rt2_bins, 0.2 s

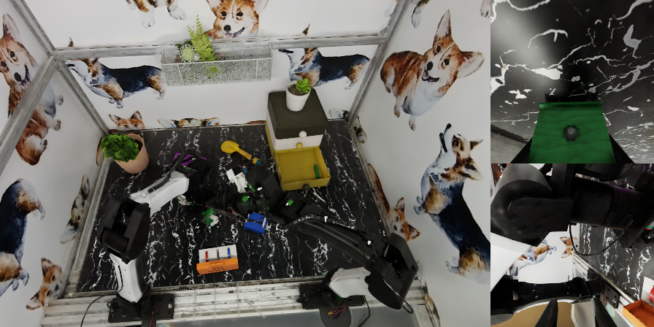R 222 51 255, 15 91 -40, 4 -41 -91, 32. L 293 96 43, -13 -23 -97, 87 -50 0, 58. Camera -110 -26 954, 56 -3 -83, -6 -100 -1

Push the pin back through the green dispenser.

0 128 128 126 127 128 127 167 125 129 129 128 131 126 18
